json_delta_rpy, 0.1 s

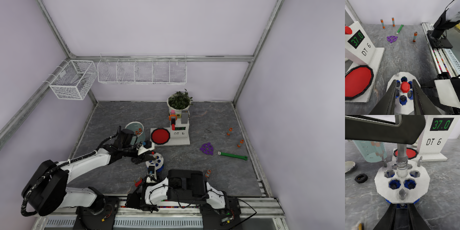R 165 37 41, 94 -1 -35, -1 -100 -2, 23. L 215 36 136, 5 -87 -50, -100 -5 0, 29. Camera -132 -64 886, 64 0 -77, 0 -100 0

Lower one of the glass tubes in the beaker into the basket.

{"right": {"position": {"x": -4.0, "y": 0.0, "z": 2.1}}, "left": {"position": {"x": -0.5, "y": 4.6, "z": 4.0}, "grip": 0.33}}
